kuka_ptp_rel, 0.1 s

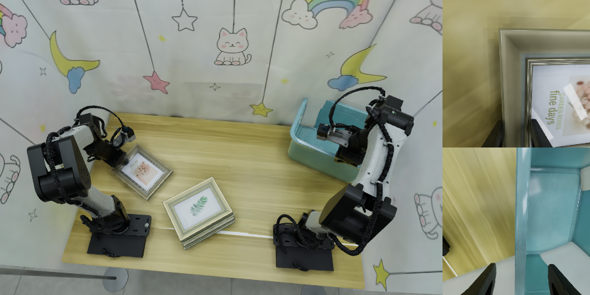R joints -27 79 77 -82 -10 -95, 231 -392 206, 18 11 -98, 92 -37 13, 54. L joints 22 89 43 -42 16 55, 235 357 24, 12 -24 -96, -55 -83 13, 26. Camera -162 -40 955, 46 3 -89, 7 -100 1

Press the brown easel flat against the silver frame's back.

R: GRIP(53.9)
L: PTP_REL {A1 -0.04, A2 -0.01, A3 0.00, A4 0.05, A5 0.01, A6 -0.03}
L: GRIP(0.0)
